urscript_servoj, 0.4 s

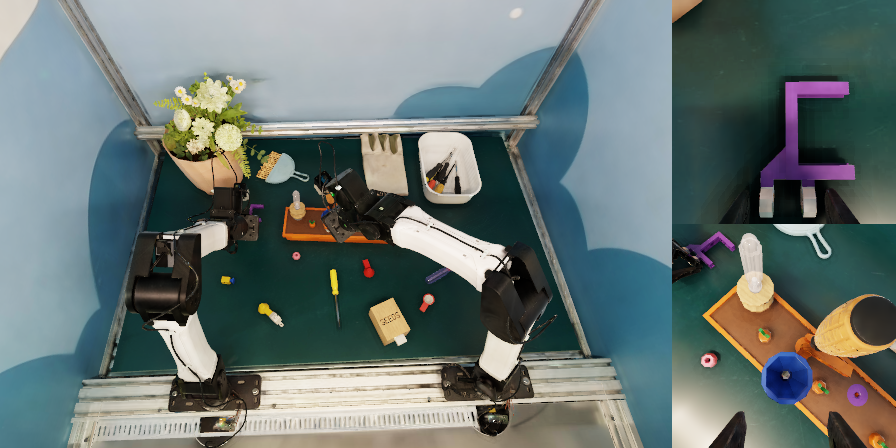R joints 44 106 87 -34 6 2, 367 22 165, 50 32 -80, 62 -78 7, 52. L joints -3 111 57 -4 1 0, 437 276 15, 54 -4 -84, -8 -100 0, 44. Camera -88 44 935, 49 -2 -87, -3 -100 1
servoj([0.7735, 1.8576, 1.5189, -0.5879, 0.1037, 0.0431]) # right
rq_move(112) # right
servoj([-0.0519, 1.9296, 1.0006, -0.0636, 0.0161, 0.0016]) # left
rq_move(134) # left

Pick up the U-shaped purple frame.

rq_move(110) # right
servoj([-0.0513, 1.9339, 1.0049, -0.0439, 0.0167, 0.0017]) # left
rq_move(131) # left
